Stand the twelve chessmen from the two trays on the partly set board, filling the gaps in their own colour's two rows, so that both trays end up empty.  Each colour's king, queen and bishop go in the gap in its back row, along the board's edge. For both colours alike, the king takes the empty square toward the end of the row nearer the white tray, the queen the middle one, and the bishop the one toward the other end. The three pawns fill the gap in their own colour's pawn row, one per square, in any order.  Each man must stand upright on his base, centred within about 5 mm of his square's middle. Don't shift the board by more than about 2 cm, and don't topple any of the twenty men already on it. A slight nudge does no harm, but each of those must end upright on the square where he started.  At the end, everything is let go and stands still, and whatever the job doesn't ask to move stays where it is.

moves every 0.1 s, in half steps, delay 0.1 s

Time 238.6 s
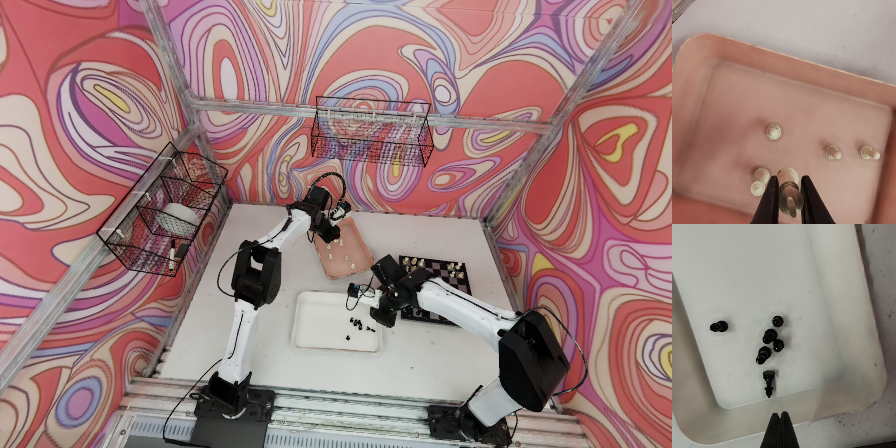C549 R532700334470595509533501594001 L506696407547583531560496420012

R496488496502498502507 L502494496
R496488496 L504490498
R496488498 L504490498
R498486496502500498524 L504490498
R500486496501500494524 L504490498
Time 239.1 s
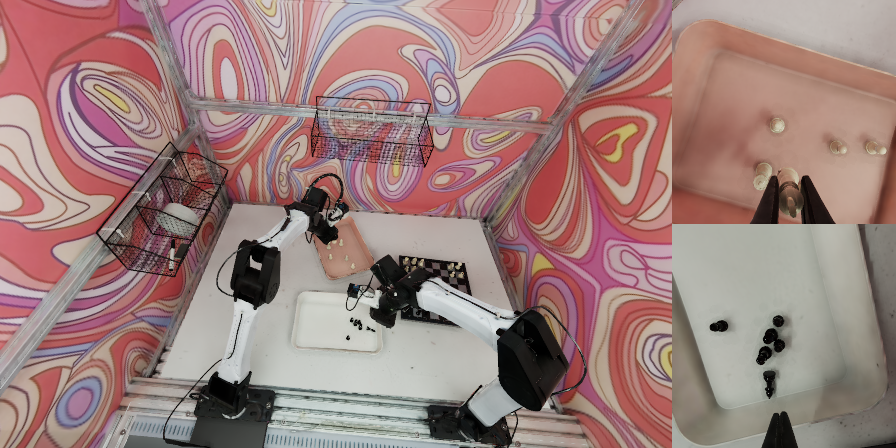C549 R532700334470595509533502594005 L505697407546583530560495420012

R501486492499500486515 L502490498
R503484494496502478500 L502490498
R507488493493504470500 L500492500
R515498491491506463500 L498490500
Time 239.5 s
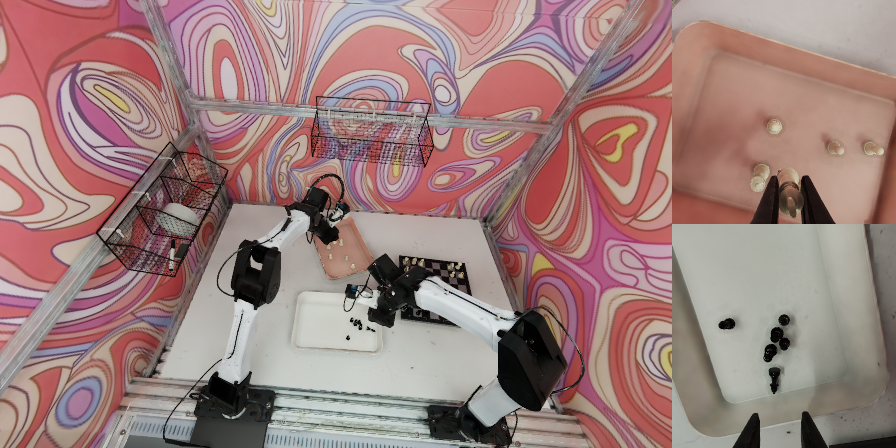C549 R531698333473596508531501595024 L506697406547583530560495420012

R523506484488508457500 L498490500
R528506481488508455500 L498490502
R529506483488508457500 L498490502
R531508483488510457500 L498490502
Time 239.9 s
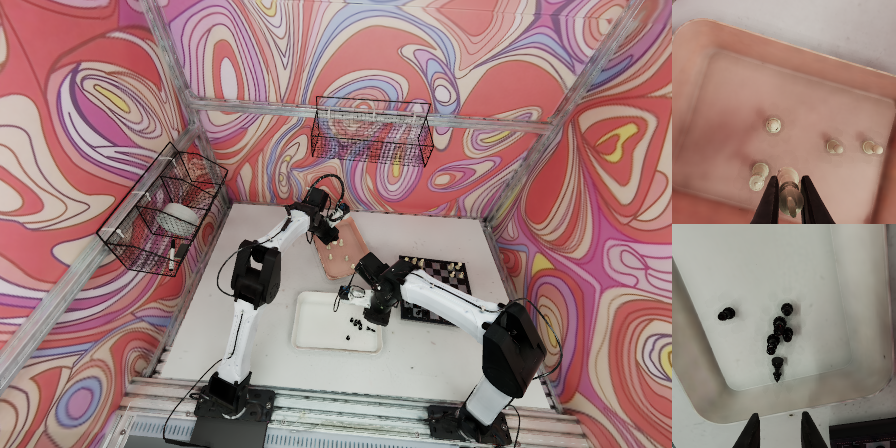C549 R531698332489599503532501595024 L506697406546584529560495420012

R529514485491508463500 L498490504
R527516485491508469500 L500490502
R525516488494506474500 L500492502
R519516492496504480500 L498492504
